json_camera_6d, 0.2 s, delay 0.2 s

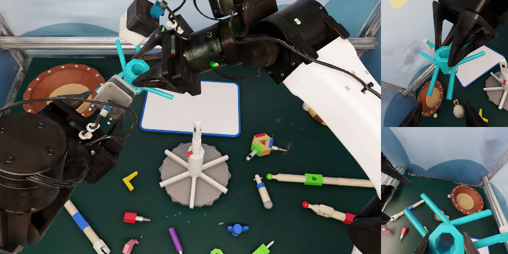R -78 -90 444, -89 17 42, -3 -95 32, 36. L -129 -24 403, 19 -60 78, 74 61 29, 55. Camera 703, 1 -54 -84
{"right": {"position": [-0.078, -0.090, 0.444], "rotation": [-0.450, -0.269, -0.851, -0.033, -0.948, 0.317], "gripper": 0.036}, "left": {"position": [-0.129, -0.024, 0.403], "rotation": [0.646, -0.519, -0.560, 0.740, 0.607, 0.291], "gripper": 0.055}}

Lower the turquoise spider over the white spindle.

{"right": {"position": [-0.078, -0.090, 0.444], "rotation": [-0.450, -0.269, -0.851, -0.033, -0.948, 0.317], "gripper": 0.000}, "left": {"position": [-0.135, -0.023, 0.402], "rotation": [0.665, -0.524, -0.532, 0.729, 0.610, 0.310], "gripper": 0.055}}
